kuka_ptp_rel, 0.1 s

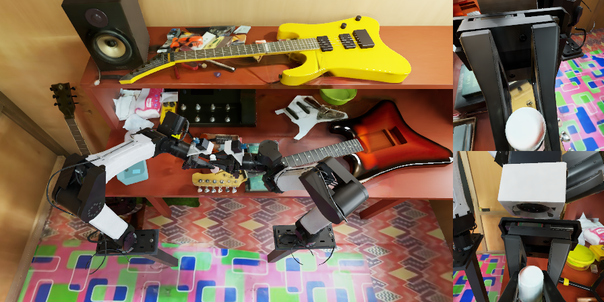R joints 34 89 24 65 -49 -1, 224 0 183, 11 99 0, 99 -11 0, 21. L joints -32 94 60 -28 59 59, 225 3 149, -24 -86 -46, -96 28 -3, 28. Camera -148 -45 931, 47 0 -88, -3 -100 -1

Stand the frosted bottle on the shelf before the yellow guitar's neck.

R: PTP_REL {A1 1.47, A2 -1.18, A3 -1.03, A4 -0.21, A5 4.19, A6 0.19}
R: GRIP(17.8)
L: PTP_REL {A1 -0.63, A2 -2.04, A3 -2.70, A4 4.09, A5 -2.25, A6 -4.25}
L: GRIP(0.0)
